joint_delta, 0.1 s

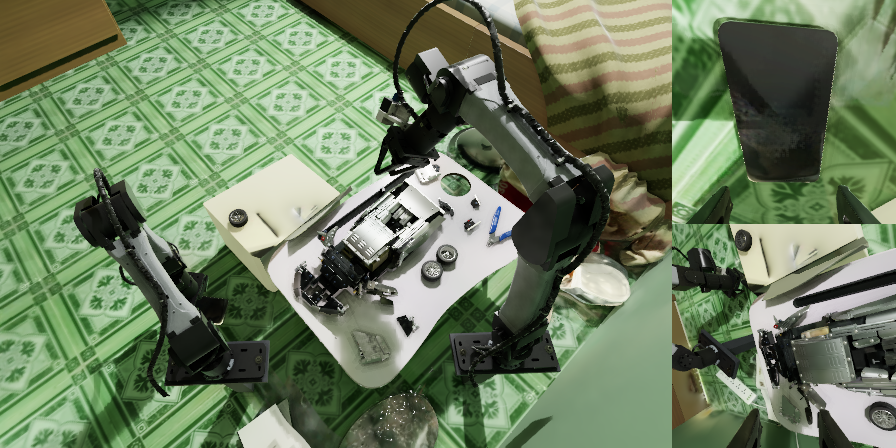R joints 25 105 109 -82 -31 8, 304 -63 512, -5 55 -83, 33 -78 -54, 38. L joints 34 139 44 4 1 -46, 212 437 72, -1 -2 -100, 98 -18 0, 66. Camera -181 34 1121, 52 1 -86, -3 -100 -3

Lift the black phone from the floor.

R500500500500500500499 L501494493508498488501
